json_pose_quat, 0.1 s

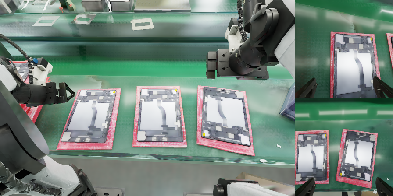R 288 -188 247, 53 0 -85, 0 -100 0, 93. L 293 334 126, 61 -16 -78, 3 -97 22, 93. Camera -79 -8 573, 64 7 -76, 6 -100 -3
{"right": {"position": [0.288, -0.188, 0.247], "rotation": [0.001, -0.962, 0.000, -0.273], "gripper": 0.093}, "left": {"position": [0.293, 0.334, 0.126], "rotation": [0.102, 0.942, 0.049, 0.316], "gripper": 0.093}}

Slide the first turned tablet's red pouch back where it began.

{"right": {"position": [0.289, -0.188, 0.247], "rotation": [0.001, -0.962, 0.000, -0.274]}, "left": {"position": [0.285, 0.312, 0.212], "rotation": [0.109, 0.948, 0.055, 0.293]}}
